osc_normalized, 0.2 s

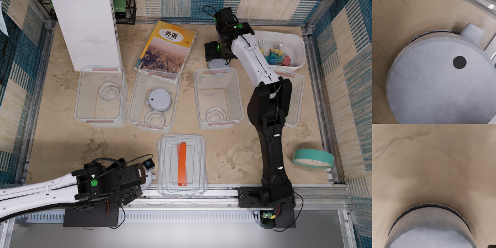R 546 -153 57, 32 2 -95, 11 -99 2, 85. L 53 169 56, 11 -16 -98, -85 -53 -1, 86. Camera 1 3 877, 30 -2 -96, 0 -100 3

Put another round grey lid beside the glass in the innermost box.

[-0.008, -0.003, -0.023, 0.000, 0.005, 0.001, -0.91, 0.035, -0.050, -0.040, -0.001, 0.003, 0.001, -0.93]
